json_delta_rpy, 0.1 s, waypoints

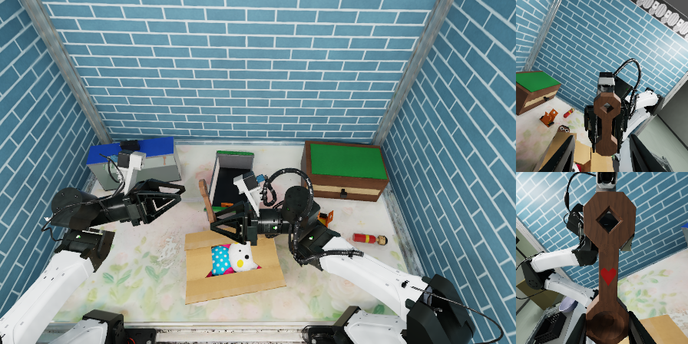R 183 29 322, -3 100 3, 85 5 -53, 33. L 219 111 378, 17 -97 15, -83 -6 55, 50. Camera -132 -48 875, 64 -2 -77, -1 -100 2

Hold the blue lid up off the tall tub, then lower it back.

{"right": {"position": {"x": -0.6, "y": -0.3, "z": 0.4}, "rotation": {"roll": 0.1, "pitch": 0.5, "yaw": 0.6}, "grip": 0.00}, "left": {"position": {"x": -4.6, "y": 0.4, "z": 3.4}, "rotation": {"roll": 0.1, "pitch": -0.7, "yaw": -0.5}, "grip": 0.52}}
